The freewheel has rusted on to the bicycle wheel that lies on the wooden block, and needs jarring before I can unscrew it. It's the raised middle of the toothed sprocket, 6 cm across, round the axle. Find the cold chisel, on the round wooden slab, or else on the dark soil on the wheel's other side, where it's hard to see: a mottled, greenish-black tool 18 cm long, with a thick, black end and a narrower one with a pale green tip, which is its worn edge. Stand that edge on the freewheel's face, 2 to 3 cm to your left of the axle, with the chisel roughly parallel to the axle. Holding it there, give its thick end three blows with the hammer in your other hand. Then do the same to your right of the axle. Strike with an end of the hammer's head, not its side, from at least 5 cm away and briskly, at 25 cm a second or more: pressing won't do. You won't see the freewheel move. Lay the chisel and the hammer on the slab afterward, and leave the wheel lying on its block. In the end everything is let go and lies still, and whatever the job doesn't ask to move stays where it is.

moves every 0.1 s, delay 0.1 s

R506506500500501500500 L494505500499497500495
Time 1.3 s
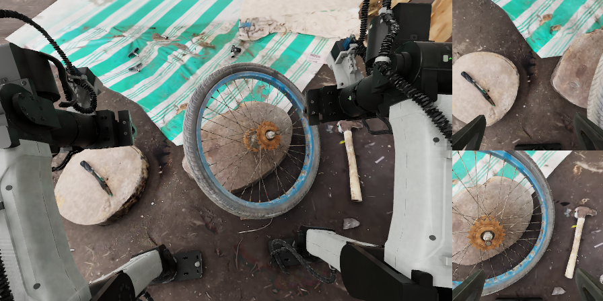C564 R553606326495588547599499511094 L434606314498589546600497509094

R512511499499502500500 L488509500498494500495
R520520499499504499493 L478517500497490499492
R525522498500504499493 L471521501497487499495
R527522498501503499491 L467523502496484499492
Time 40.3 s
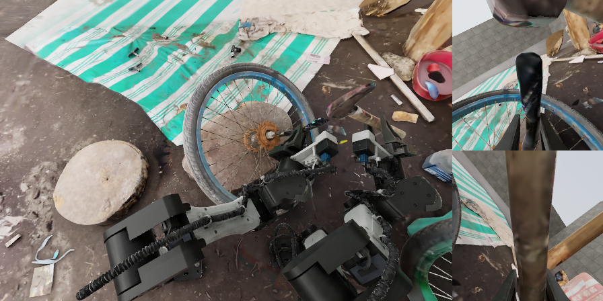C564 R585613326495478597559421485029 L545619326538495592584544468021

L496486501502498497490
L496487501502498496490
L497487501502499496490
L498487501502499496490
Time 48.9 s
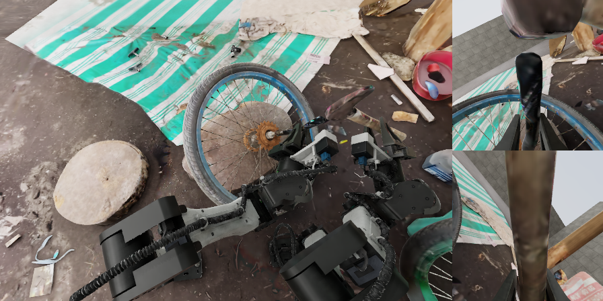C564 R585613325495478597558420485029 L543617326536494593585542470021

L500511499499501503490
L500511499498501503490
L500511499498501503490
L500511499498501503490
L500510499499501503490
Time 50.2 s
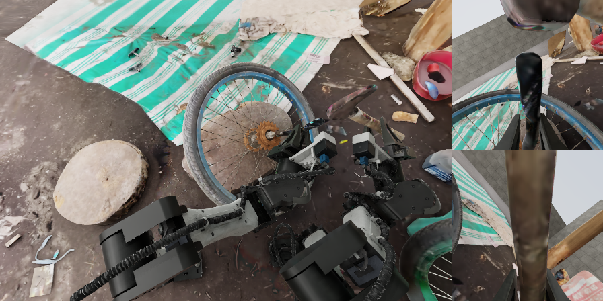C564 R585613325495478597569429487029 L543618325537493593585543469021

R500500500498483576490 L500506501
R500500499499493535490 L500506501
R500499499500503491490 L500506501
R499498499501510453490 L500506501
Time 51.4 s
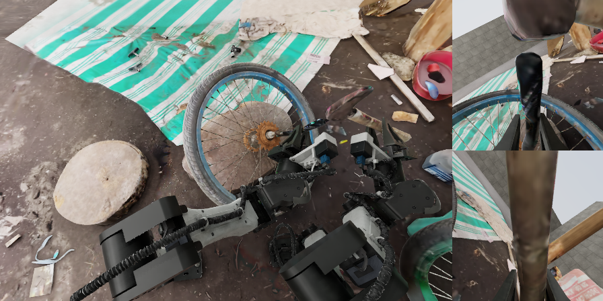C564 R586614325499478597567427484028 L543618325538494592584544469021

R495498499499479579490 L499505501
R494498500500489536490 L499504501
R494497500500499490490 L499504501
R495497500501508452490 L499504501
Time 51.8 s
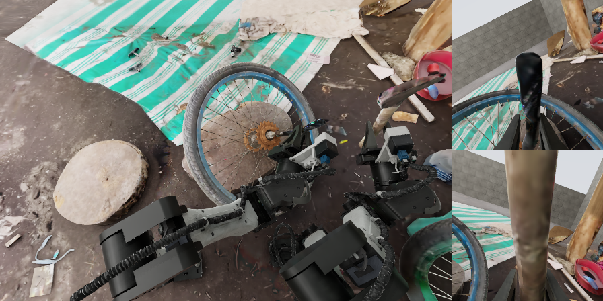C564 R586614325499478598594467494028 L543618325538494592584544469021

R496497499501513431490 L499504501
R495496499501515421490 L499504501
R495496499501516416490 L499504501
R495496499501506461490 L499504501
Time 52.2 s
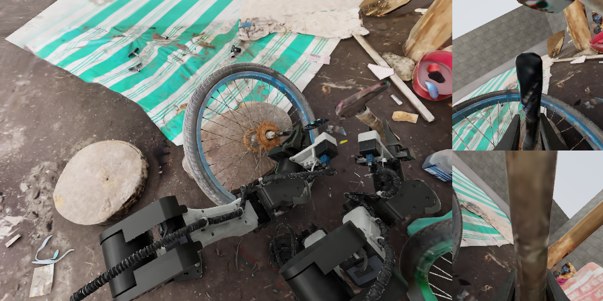C564 R586614325498479598552416483028 L543618325538494592584544469021

R495496499501496507490 L499504501
R493499500499487537490 L498504501
R492499500499482558490 L498504501
R494499500499480572490 L498504501
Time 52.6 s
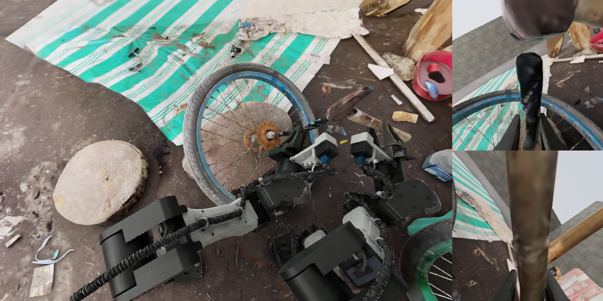C564 R586614325498478598567427485028 L544618325538494592584545469021

R495498500499480579490 L498504501
R496498500500490536490 L498504501
R496498500500500491490 L498504501
R496497499501508452490 L498504501
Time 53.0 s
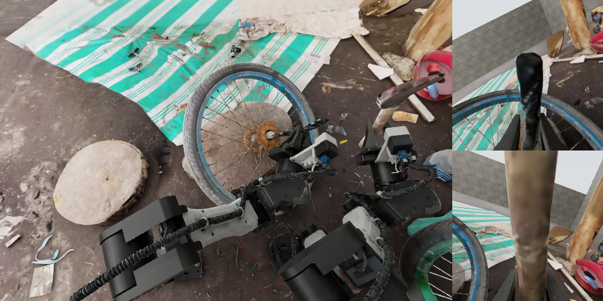C564 R586614325499479598594466494028 L544618325538494592584545469021

R496497499501513432490 L498504501
R496496499502515421490 L498504501
R495496499502516416490 L498504501
R496496499501506460490 L498504501
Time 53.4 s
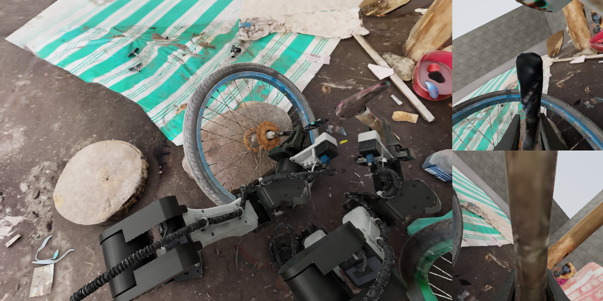C564 R586614325498479598552417483028 L544618325538494592584545469021

R495497499501496506490 L498504501
R493500500499492516490 L498504501
R493500500499492515490 L498504501
R494499500500494510490 L498504501
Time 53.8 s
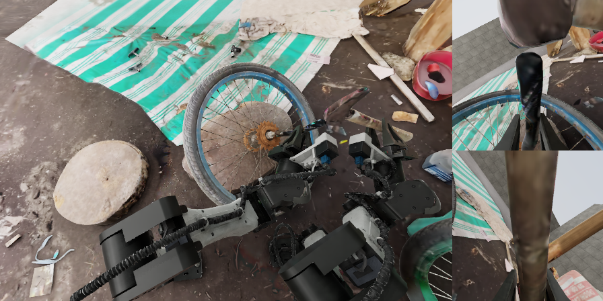C564 R586614325498478597553417482028 L544619325538494592583545468021

R495499500500496506490 L498504501
R495499500500496504490 L498504501
R496498500500497502490 L498504501
R496498500500497501490 L498504501
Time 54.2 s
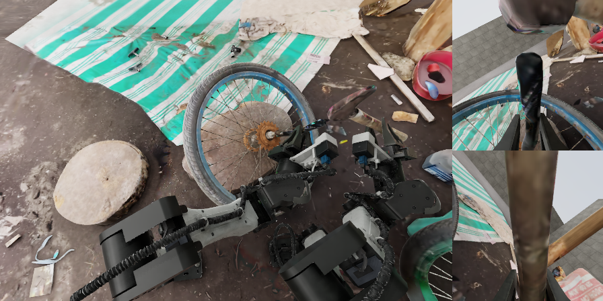C564 R586614325498478598559421483028 L544619325538494592583545468021

R496498500 L498504501
R497498500 L498504501
R498498500 L498504501
R499497499 L498504501
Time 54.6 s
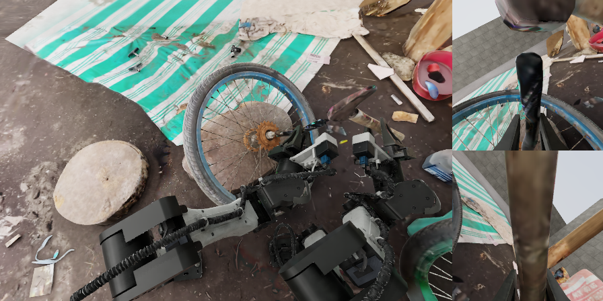C564 R585614325496478598560422485028 L544619325538494592583545468021

R500498499 L498504501
L498504501
L498504501
L498504501
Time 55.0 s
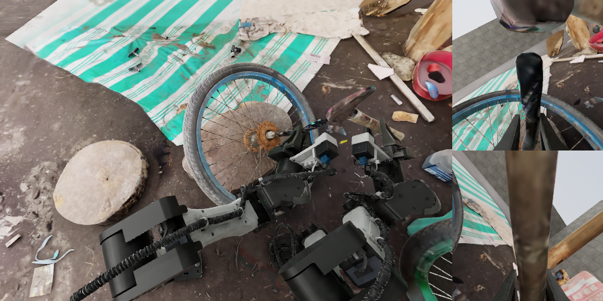C564 R585614325495478597560421485028 L544619325538494592583545468021

L498504501
L498504501
R510479501500500503490 L501487504500498495490
R519459501500499506490 L505470507502498490490
R523439503500499507490 L508449506504498485490
R522429504500499508490 L509427504508499480490
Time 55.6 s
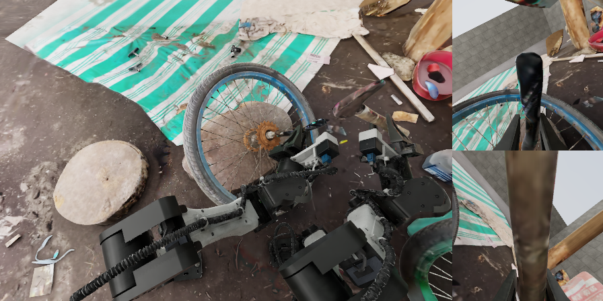C564 R589604326495477597561422484028 L545619326538496592583545467021

R511454503498499508490 L507428502509499480490
R498477508497495511490 L494427503509498481490
R489494514495492513490 L481430505508497485490
R482493519496490513490 L471423508508496486490
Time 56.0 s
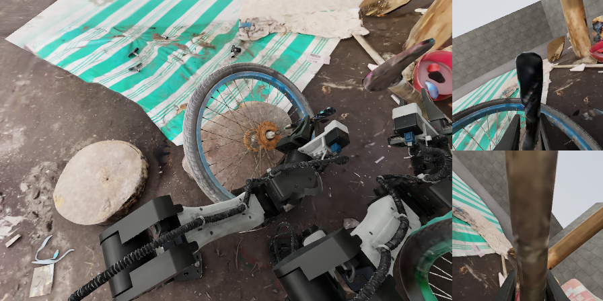C564 R590592327493476597565425486028 L546612328537495593585542469021

R486489514498493508490 L474420505510497483490
R495489507499497505490 L483424498511499482490
R503492502499501503490 L494436493510501484490
R492487509499497505490 L487437498510501486490
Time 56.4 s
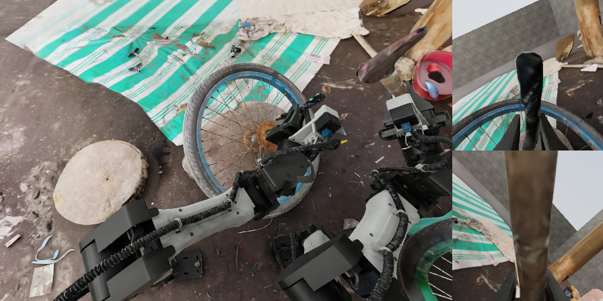C564 R585592331485478596570429494028 L540606331532493594587541473021

R481481515499492507490 L476428504510499485490
R483481513500494506490 L477425503511499484490
R493484508500498504490 L483426498512500483490
R494486509499499506490 L484426496512501484490
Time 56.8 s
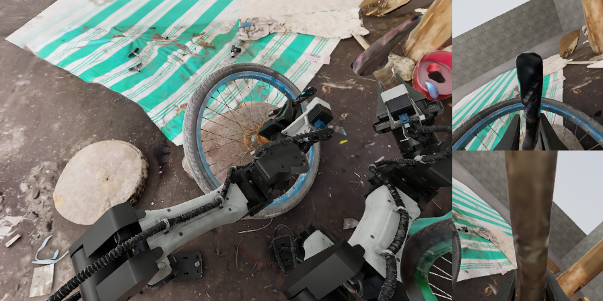C564 R578589334477478595572431502028 L534602334529494595588541475021

R484482513499495508490 L477427500511500486490
R486482511500496506490 L477428500511500485490
R494484507500499504490 L482429497512500484490
R492484509499498505490 L480427497513501485490
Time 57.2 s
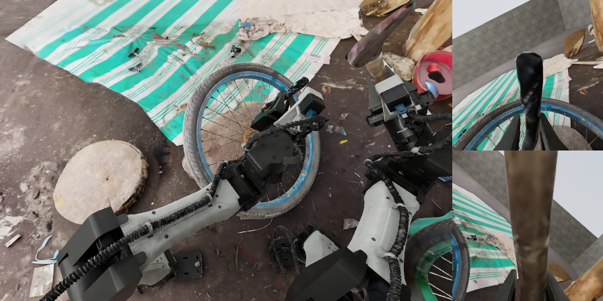C564 R573587337471478593575434508028 L529599337527495596588541477021

R484482513498495507490 L475428500512500486490
R487482511499496506490 L476429499512500486490
R495487507500499504490 L483429495513501485490
R491487508498498506490 L480429494513501486490
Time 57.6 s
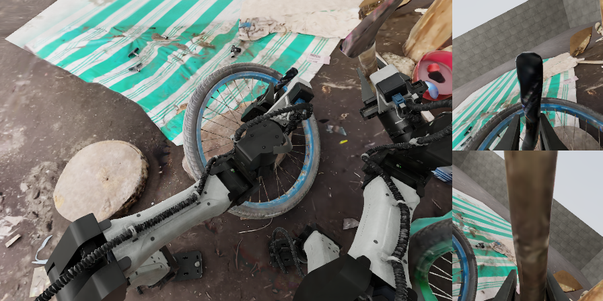C564 R567584339465478591576437515028 L524596339525495597589541479021

R480484512497495508490 L470428499513499487490
R483483511498496507490 L471429499513499487490
R492485506499499504490 L480429494514500486490
R494486507499499504490 L483430492514501487490
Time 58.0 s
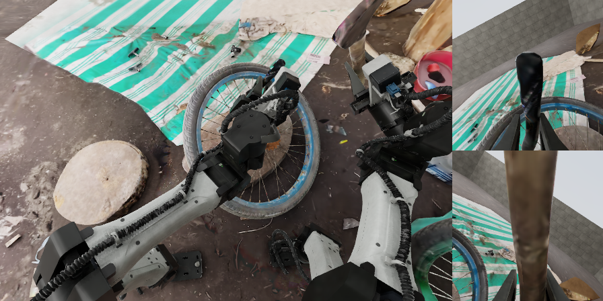C564 R560581341458478588578441522028 L517593342522496598589542482021

R483484510497496507490 L473431496513500488490
R485483508498496505490 L473432496513499488490
R490485505499498503490 L479431493514500487490
R488484505499498504490 L478430492514500488490
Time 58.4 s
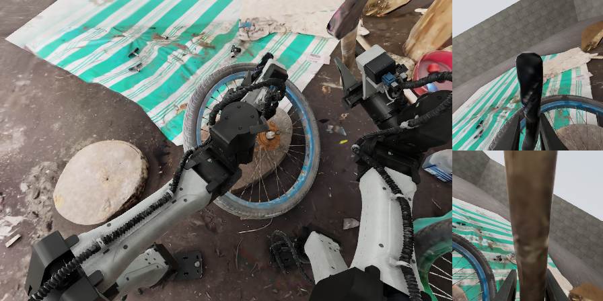C564 R555580343454479586579446529028 L511592344519498598589542484021

R480483507497495506490 L472432495513499489490
R483483507498496505490 L473432495514499489490
R477480505498494505490 L467431495513498489490
R473480505497493506490 L465433495513498491490
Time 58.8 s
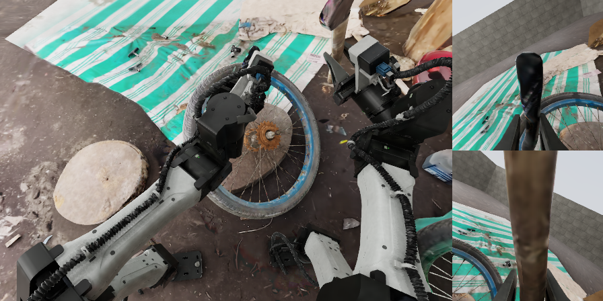C564 R549578345449480584579451536028 L504590346516501599589543485021

R467479506496491507490 L460435497512497492490
R464478505495490506490 L456438497511496492490
R464478503494491507490 L457442496509496493490
R466480503493492507490 L460444495509496494490
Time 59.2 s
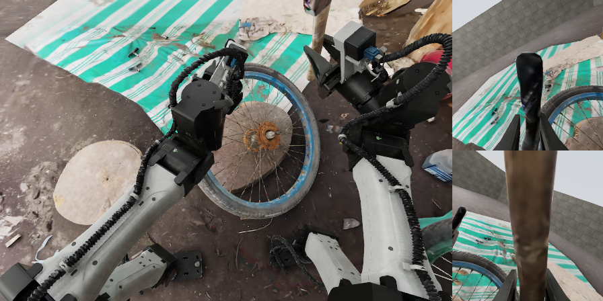C564 R537575346440481577576458549028 L491589349509506599589544490021

R464482501493491506490 L461448495508496495490
R464482500492491506490 L461452495508496495490
R465483499492492506490 L463453495508496495490
R464482497492492505490 L463455495507496496490
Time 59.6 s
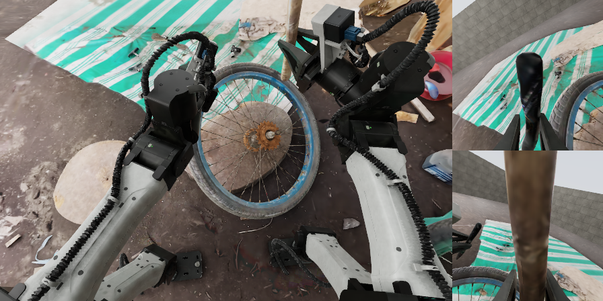C564 R524572346431484570571470563028 L477592351500516599589544493021

R463482496492491505490 L465456495507496496490
R464482495493491504490 L466456495507496496490
R463483493492491504490 L467458495507496497490
R462484491492491504490 L468460497506496497490
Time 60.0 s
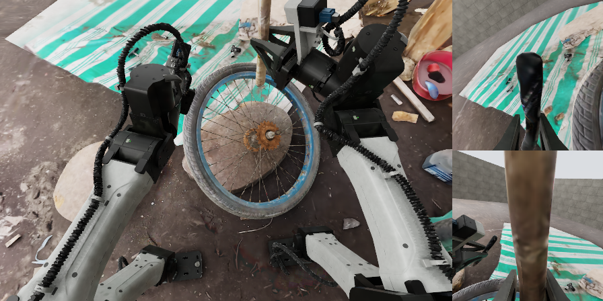C564 R509571344422489562563484576028 L461598351490530595589544495021

R463483491492492503490 L470460498507496497490
R463484490492492503490 L470463499506496497490
R463484489492492502490 L470467500505496498490
R464485489492492502490 L471469502504496498490
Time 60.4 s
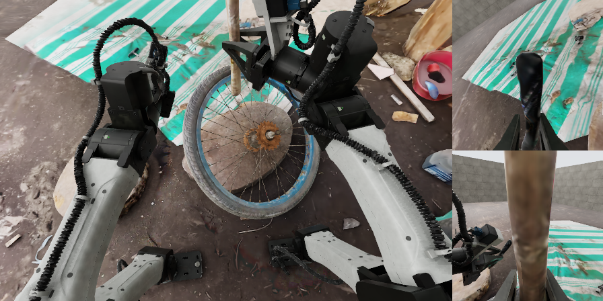C564 R495571341416496554554499584028 L448603349483541590590543498021

R463487488492492502490 L471474504503496499490
R463488488492492501490 L472478506502496499490
R465488488493492501490 L473481507501496499490
R465488488493493501490 L472482506501496499490
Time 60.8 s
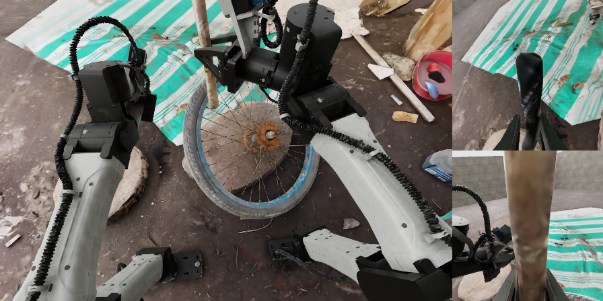C564 R482574338411505545546515588028 L437609346476553581592540500021

R465489487492493500490 L471481506501496498490
R465489487493493500490 L471481506502496499490
R465491487493494500490 L471482506501496498490
R465494488493494499490 L471485506500497498490
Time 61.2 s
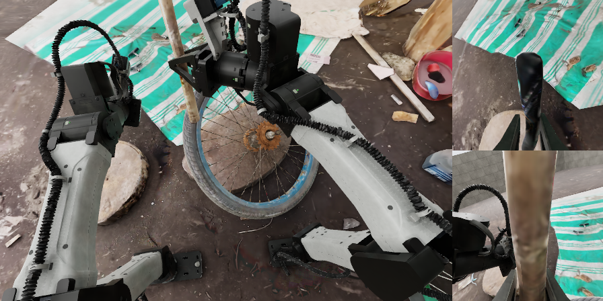C564 R470578335408515537540530587028 L426616343472566570593536503021

R467493489494495499490 L472485507501497498490
R467495491494495499490 L471487505500497498490
R467496491494496499490 L471489504500498498490
R468496492494496499490 L471488505500498499490
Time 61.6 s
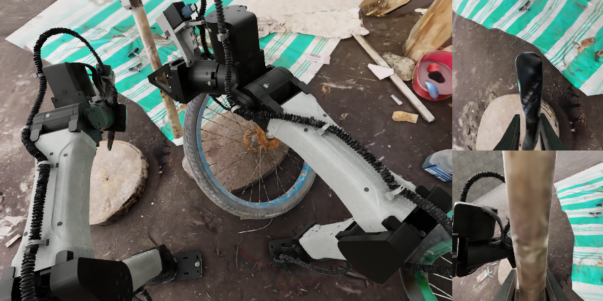C564 R459585332409527530540543581028 L415624339472577558595529508021

R468497492495496499490 L470490504499498498490
R468498492495497499490 L470492504499499498490
R469498493496497499490 L470493503499499498490
R469499493496497499490 L470495501498499497490
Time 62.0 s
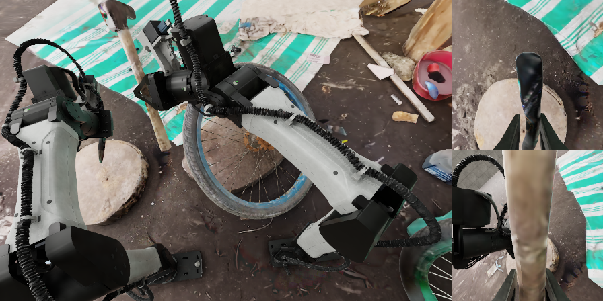C564 R449594330411539524543554572028 L405631333475586545597521514021

R468500494495498499490 L470496500498499496490
R470500494496498499490 L471496501499500496490
R469501493496499499490 L471499498499500495490
R468503492496499498490 L472501496498500494490
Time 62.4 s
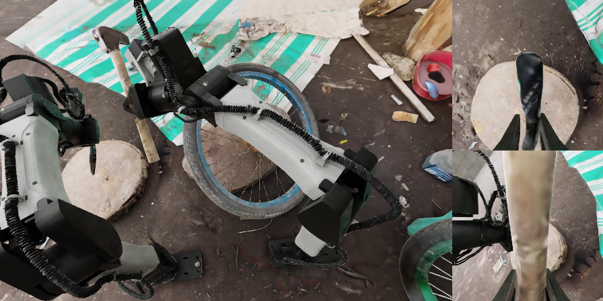C564 R440604328415550519549560563028 L397637327482593533597512521021

R470501492497499499490 L473500498499500494490
R469502491497499499490 L473501496499500493490
R470504490497500499490 L474502494499500493490
R470502491498500499490 L476502494500501493490
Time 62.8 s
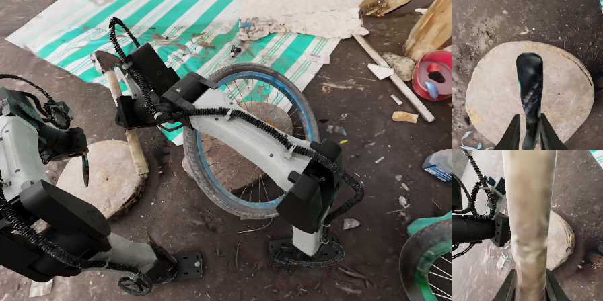C564 R432613324420559513556564553028 L389643319492597522596501529021

R470503489498500499490 L477503494501501492490
R472501490499500499490 L479502495502501492490
R475499490500500500490 L481501497502501493490
R478496492501499501490 L484499499503502495490
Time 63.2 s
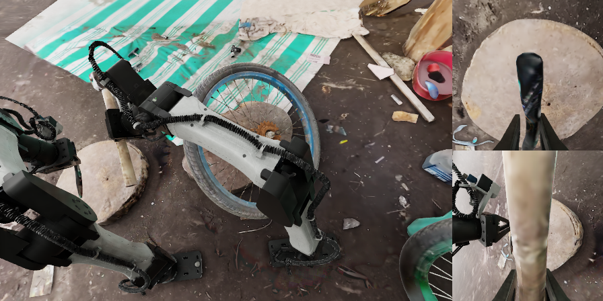C564 R424622320426566510563564544028 L382649312503599517593491537021

R484489496504498503490 L489495506504504498490
R486486498505498504490 L491494507505505499490
R486485499505498504490 L490493507505505499490
R485484498506497504490 L488494506505504499490
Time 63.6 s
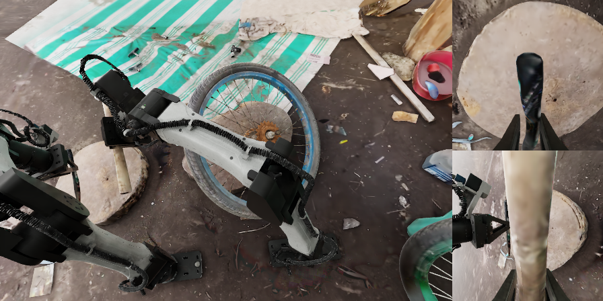C564 R422626318429570509567564539028 L381651309509599515591486539021

R484486497506496504490 L487495506505503500490
R486487496506496504490 L490495507505504500490
R487487496506496504490 L491494508505504500490
R486486498506496504490 L490494508505504500490
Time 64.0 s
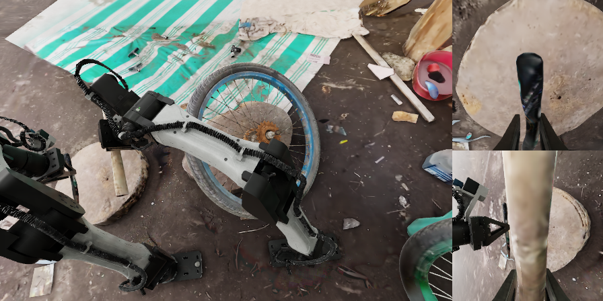C564 R420628316430571508568563537028 L380653307513598514589483542021

R486486498506496504490 L489494507506504500490
R487484499507496505490 L490493508506505501490
R490483499507496505490 L492492510506505502490
R491481500508495505490 L493491513506506503490
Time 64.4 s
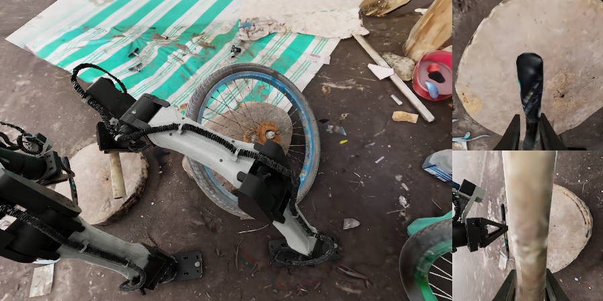C564 R419629316431572508569563535028 L379654305515598513588480544021

R491481501508495505490 L494491514506506504490
R491481501508495505490 L494491514506506504490
R491481501508495505490 L494491514506506504490
R492482501508495505490 L494492512506505503490
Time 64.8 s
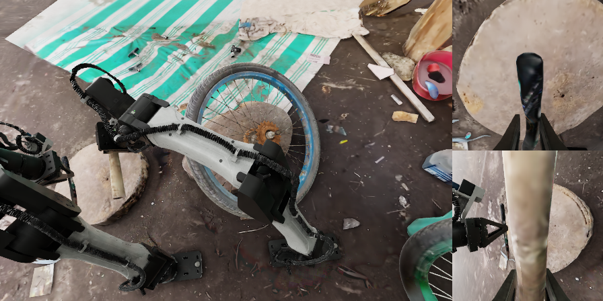C564 R418628316430571508569563536028 L378652306514598515589481542021

R494487500506495504490 L496496509504504502490
R495492500505497503490 L498499505502502501490
R496495501503498502490 L499501504
R497495502502499502490 L498500502
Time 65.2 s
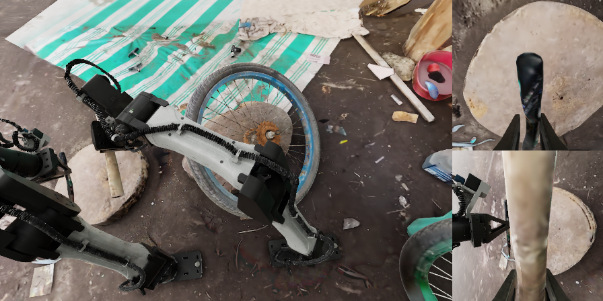C564 R418626315429570509566563541028 L377651308514598517590480539021

R497495502 L498500502
R497497502 L498499502
R498499501 L499499502
L499499502
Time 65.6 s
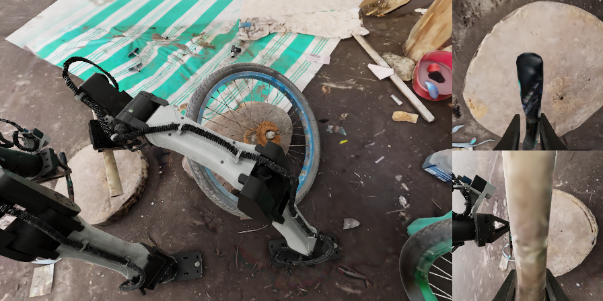C564 R417624316427568509565563543028 L377651308514598517590480539021

R500502500 L499500501
R500502500
hold
hold
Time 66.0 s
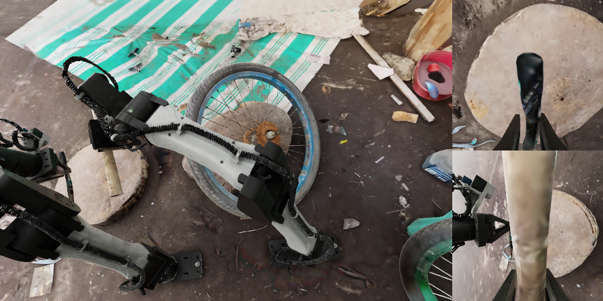C564 R417624316428568509565563543028 L376651308513598518590481538021

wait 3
R496506496 L499510499497500499490
R492511492498502499490 L497520499495501498490
R486521486497503497490 L495530499492501497490
R482531480495504495490 L493537498491502497490
R480540478494506492490 L492532496491502499490
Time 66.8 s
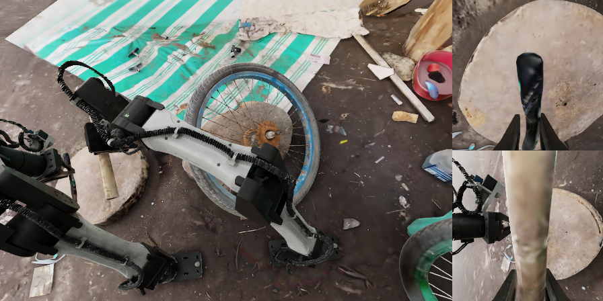C564 R413627312428568509565563541028 L376659309518597514590478538021

R480542478493508491490 L491525495492502501490
R488529488495508493490 L493514495494501502490
R490524490495509493490 L495511495496501502490
R491521491495510493490 L496510495496501502490
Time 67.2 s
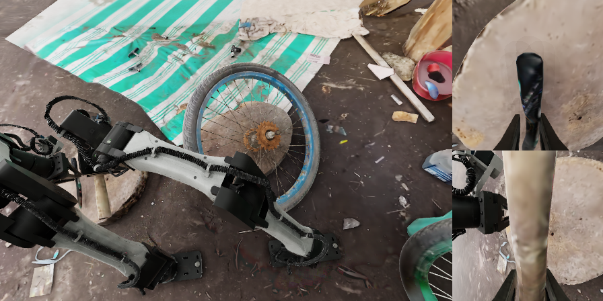C564 R406640303433574506571561536028 L375665309519598510590478538021

R495515495497509494490 L497509494496501502490
R498526492496509491490 L499509493496501501490
R499536487494509488490 L500509492495501500490
R497542487494509487490 L502509491495501499520
